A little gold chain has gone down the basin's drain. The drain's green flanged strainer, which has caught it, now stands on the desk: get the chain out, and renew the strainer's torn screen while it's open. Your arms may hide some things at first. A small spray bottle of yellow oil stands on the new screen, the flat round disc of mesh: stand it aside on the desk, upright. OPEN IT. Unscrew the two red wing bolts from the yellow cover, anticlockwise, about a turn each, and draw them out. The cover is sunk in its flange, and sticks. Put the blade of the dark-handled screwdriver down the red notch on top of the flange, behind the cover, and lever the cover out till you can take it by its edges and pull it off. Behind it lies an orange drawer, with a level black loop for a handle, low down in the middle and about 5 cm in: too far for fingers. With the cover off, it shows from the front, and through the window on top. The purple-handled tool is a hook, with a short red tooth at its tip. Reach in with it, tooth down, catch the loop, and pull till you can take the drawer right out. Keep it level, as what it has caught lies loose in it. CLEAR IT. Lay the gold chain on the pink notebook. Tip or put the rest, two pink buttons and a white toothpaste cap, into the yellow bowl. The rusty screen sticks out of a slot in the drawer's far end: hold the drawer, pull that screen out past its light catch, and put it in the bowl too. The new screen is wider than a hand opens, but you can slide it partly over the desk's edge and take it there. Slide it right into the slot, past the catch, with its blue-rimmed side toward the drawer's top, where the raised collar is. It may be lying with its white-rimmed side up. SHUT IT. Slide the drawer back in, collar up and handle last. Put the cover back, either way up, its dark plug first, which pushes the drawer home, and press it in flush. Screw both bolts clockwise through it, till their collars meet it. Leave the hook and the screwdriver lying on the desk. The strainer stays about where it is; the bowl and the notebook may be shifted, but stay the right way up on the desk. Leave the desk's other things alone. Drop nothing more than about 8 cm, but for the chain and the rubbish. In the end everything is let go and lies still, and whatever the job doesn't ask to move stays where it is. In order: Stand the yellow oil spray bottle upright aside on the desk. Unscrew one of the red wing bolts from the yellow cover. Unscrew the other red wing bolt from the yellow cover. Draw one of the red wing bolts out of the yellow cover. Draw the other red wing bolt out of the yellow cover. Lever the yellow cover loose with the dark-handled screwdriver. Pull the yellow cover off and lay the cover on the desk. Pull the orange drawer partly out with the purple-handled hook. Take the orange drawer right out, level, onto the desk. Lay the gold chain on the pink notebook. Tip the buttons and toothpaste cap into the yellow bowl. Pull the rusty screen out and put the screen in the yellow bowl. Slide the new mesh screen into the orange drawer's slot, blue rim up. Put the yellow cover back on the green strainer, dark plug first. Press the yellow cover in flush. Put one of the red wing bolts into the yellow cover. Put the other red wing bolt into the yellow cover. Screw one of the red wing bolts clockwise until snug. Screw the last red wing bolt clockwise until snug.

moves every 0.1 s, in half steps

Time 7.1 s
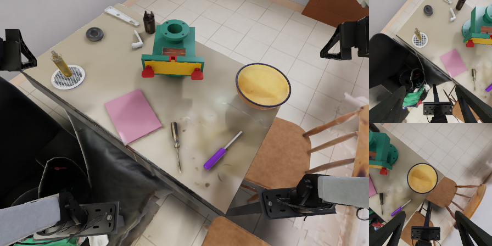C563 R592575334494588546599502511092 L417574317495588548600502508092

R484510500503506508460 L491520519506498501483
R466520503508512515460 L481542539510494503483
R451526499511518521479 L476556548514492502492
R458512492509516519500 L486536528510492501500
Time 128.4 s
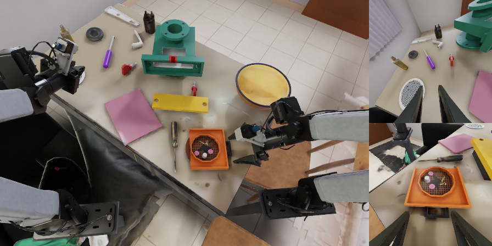C563 R542643301419558493493501600079 L420618360520543588588531465030

R447426538511516492500
R440450533496526484460
R438456535491534479460
R434452546493538479460
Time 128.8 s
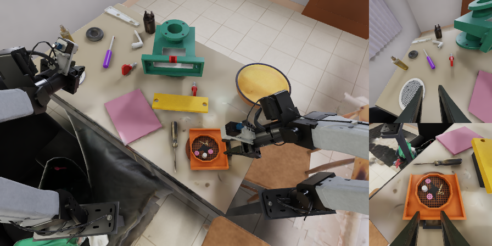C563 R535640301429570499498500600034 L420618360520543588588531465030

R430446550497540478479
R426446551499542480490
R427452544497542478500
R435466537495540477500
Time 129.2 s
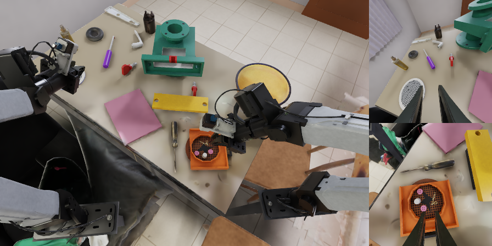C563 R526637305445583508513499599019 L420618360520543588588531465030

R436472533495538478500
R451484527497530490500
R465492523498520502500
R474496516499514508500
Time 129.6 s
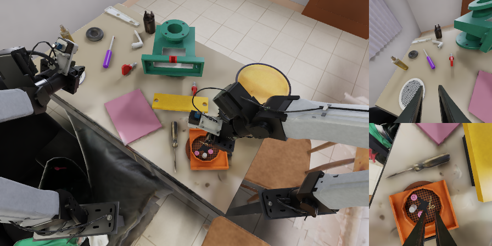C563 R523639308458590514525497597019 L420618360520543588588531465030

R471494510497506510500
R474498502495504511500
R475500497493502511500
R477500495493500511500
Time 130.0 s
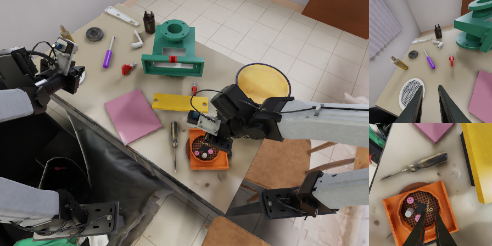C563 R523642308459590516528496596019 L420618360520543588588531465030

R477502493493500511500
R477500493493500511500
R475494493494500513500
R475488495494500513500
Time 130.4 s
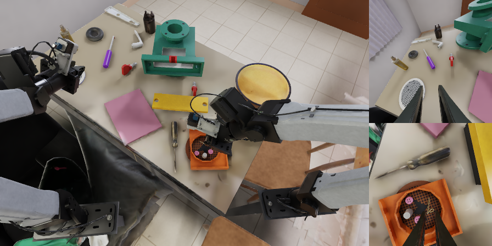C563 R523644308460591515528496596019 L420618360520543588588531465030

R473486498494498513500
R473484496494498513500
R473484498494498513500
R473482498494498515500
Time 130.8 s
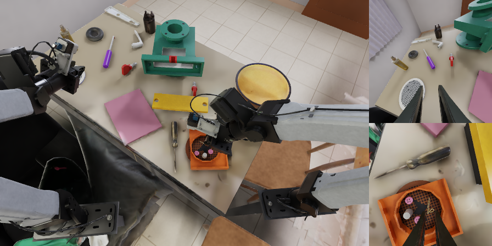C563 R523644308460590515528496596019 L420618360520543588588531465030

R473482498496498513500
R477484497495498511500
R482486501497500508500
R484488502499500506500
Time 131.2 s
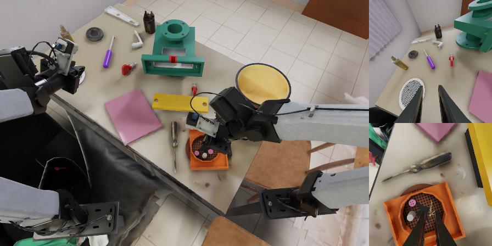C563 R521643307457589513528499596019 L420618360520543588588531465030

R490490503
R494496503
hold
hold
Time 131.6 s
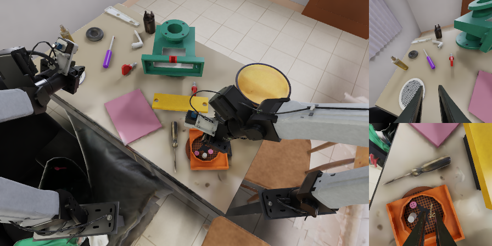C563 R520642308456589513528500596019 L420618360520543588588531465030

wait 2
R504508499502492500500
R510518499500484500500
R512518496500484498500
R517526494500480498500
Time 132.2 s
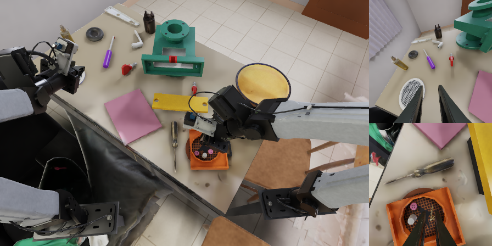C563 R519643307454588511523500597019 L420618360520543588588531465030

R522526495500482498500
R525532494499480496500
R529532490497486494500
R525532490497490494500
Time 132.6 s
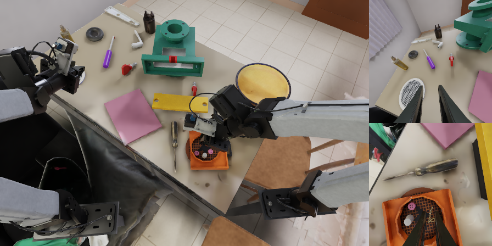C563 R519645308452587508515499599019 L420618360520543588588531465030

R523532491497494494500
R523532491497496494500
R525532490495498495500
R525528490495498495500
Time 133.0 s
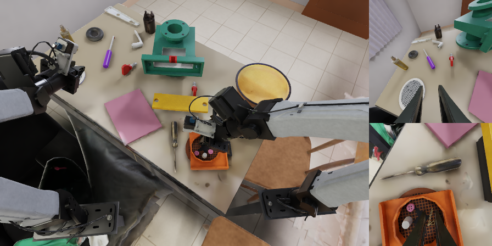C563 R519647308452587508514499599019 L420618360520543588588531465030

R525526492495500495500
R525522492497500494500
R525520492497500494500
R525520492497500494500
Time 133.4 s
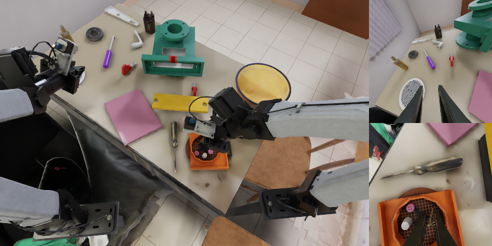C563 R519647308452588507514499599019 L420618360520543588588531465030

R525520492497500494500
R520514495
R512508496
R512508496
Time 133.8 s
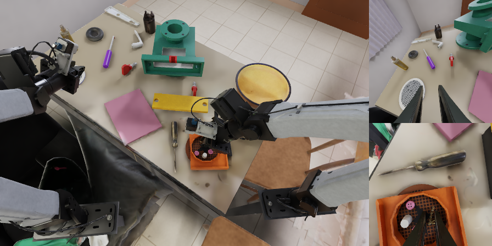C563 R520648307452588506513500599019 L420618360520543588588531465030

R512508496
R512508498
R512508498
R510508497
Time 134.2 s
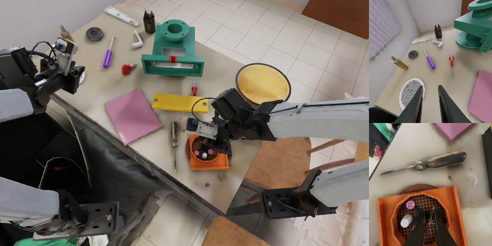C563 R521648307452587506513500599019 L420618360520543588588531465030

R510508497
R508506497
R506506499
R506506499
R506506499
R504504499
R504506499
R504504499
R504506499
R504504499
R504506499
R504506499
R504506499500500498481
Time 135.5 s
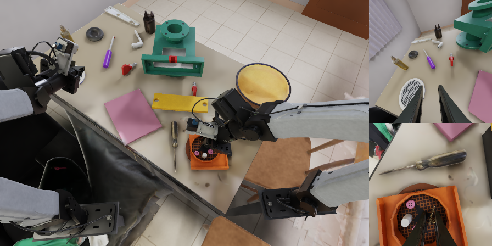C563 R521648307451587505512501599011 L420618360520543588588531465030

R504504499500500498481
R505504505
R505506507503502495500
R505506507503504495500
R505506507501504496500
R501456510506504497497
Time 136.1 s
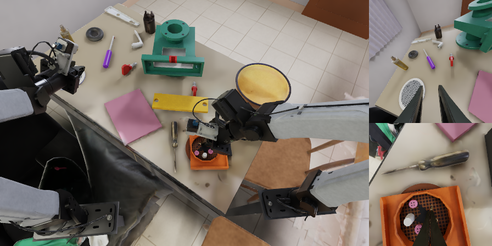C563 R521648306452588504512502599003 L420618360520543588588531465030

R496406513508502501497
R490388516508502503497
R464372529512500514497
R454394531513500520497
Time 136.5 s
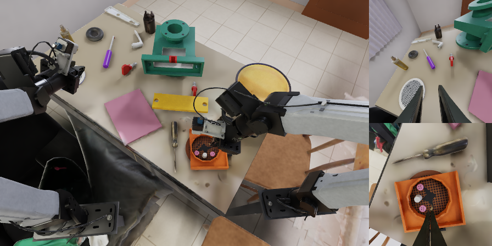C563 R527640304462593502514503599003 L420618360520543588588531465030

R455424526511498523497
R459442524509498521498
R461446522509498521498
R459446522509498521498
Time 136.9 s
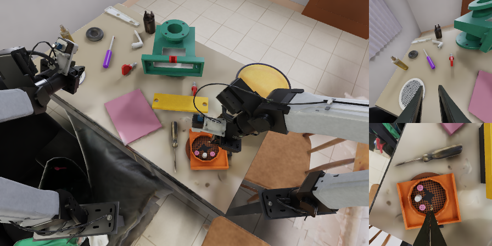C563 R527638304462592503514502599003 L420618360520543588588531465030

R459446522509498521498
R462450517509498519498
R473464510504498514497
R486482502501500508498
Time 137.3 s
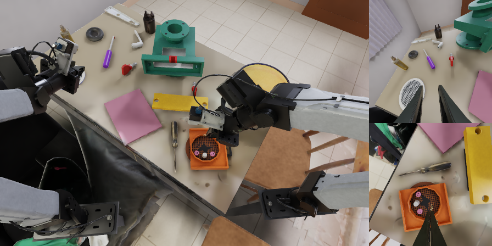C563 R523632307455589507513499599003 L420618360520543588588531465030

R494496497
R498500498
R499502496
R501504496
R502502498
R502502498
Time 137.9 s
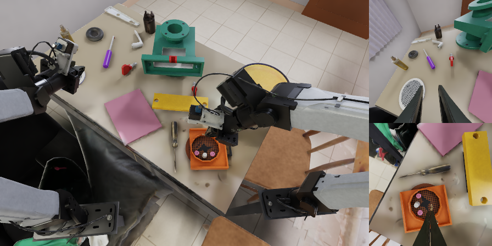C563 R522632307454588507513499599003 L420618360520543588588531465030

R502504498
hold
hold
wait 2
R475502510
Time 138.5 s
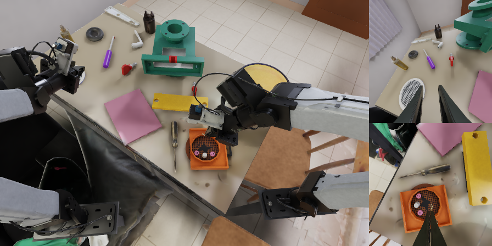C563 R522632307453588507514499599003 L420618360520543588588531465030

R446500520500504500498
R421500529498506498498
R437500527500508498498
R440502531499510496498
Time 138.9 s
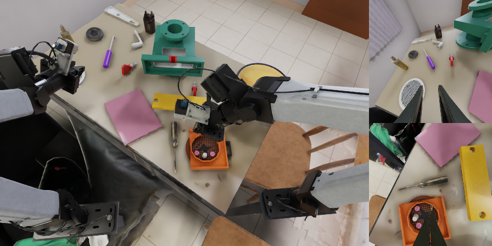C563 R512631310452588507516501599003 L420618360520543588588531465030

R432502534501510496498
R416502538501510496498
R441506526501508496498
R441506528501510496498
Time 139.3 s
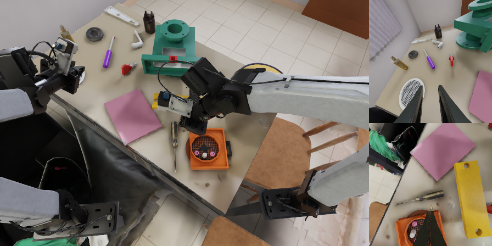C563 R501630315452588509519501598003 L420618360520543588588531465030

R434506531501510496498
R418506536501510496498
R443512524499508494498
R443512526501510494498
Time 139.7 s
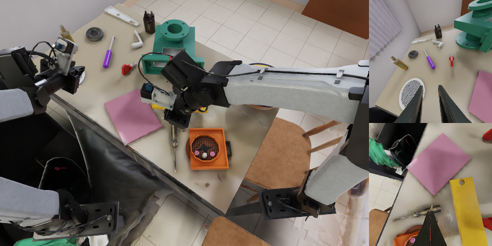C563 R490629319452587510523501597003 L420618360520543588588531465030

R435510529501510494498
R418510534501510494498
R443514524501508494498
R441516526501510496498
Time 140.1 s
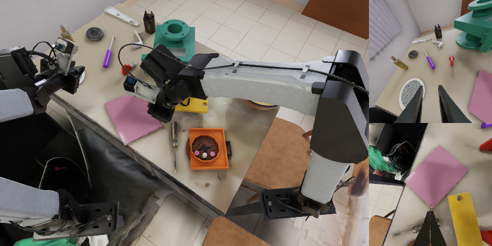C563 R479629323452587512526501597003 L420618360520543588588531465030

R435516529501510494498
R418516536501510496498
R443520522501508494498
R452542521501506494498
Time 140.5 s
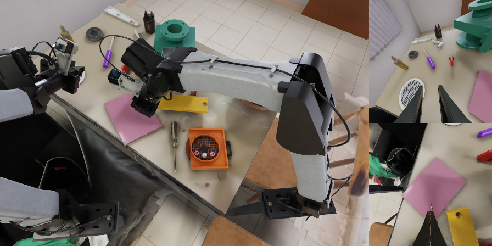C563 R468628328453587513530502596003 L420618360520543588588531465030

R453558525501506494498
R449570525501504494498
R466564517501504492498
R479560509501502494498
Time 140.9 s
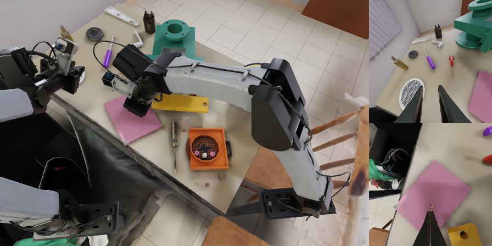C563 R462636331454588513531502595003 L420618360520543588588531465030

R483550506
R485550506
R490556503501500494498
R494556501501500492498
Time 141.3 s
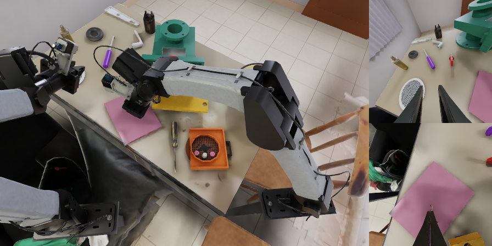C563 R460639332453587514532502595003 L420618360520543588588531465030

R496554501501500492498
R496546501501500492498
R498546498501500492498
R498546498501500494498
